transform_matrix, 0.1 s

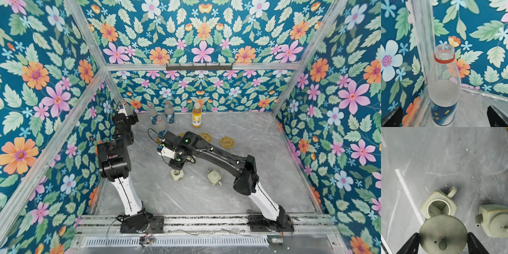R 245 146 158, 11 25 -96, 93 -37 1, 52. L 571 476 184, 94 29 -20, 30 -95 0, 92. Camera -107 71 888, 63 0 -78, -1 -100 -1
right matrix: 0.349 0.930 0.113 0.245 0.895 -0.367 0.254 0.146 0.278 0.012 -0.961 0.158; gripper: 0.052
left matrix: 0.193 0.297 0.935 0.571 0.057 -0.955 0.292 0.476 0.980 -0.003 -0.201 0.184; gripper: 0.092

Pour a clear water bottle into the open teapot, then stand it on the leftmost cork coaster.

right matrix: 0.332 0.939 0.089 0.238 0.908 -0.344 0.238 0.146 0.254 0.002 -0.967 0.150; gripper: 0.041
left matrix: 0.182 0.295 0.938 0.575 0.050 -0.956 0.291 0.477 0.982 -0.006 -0.188 0.192
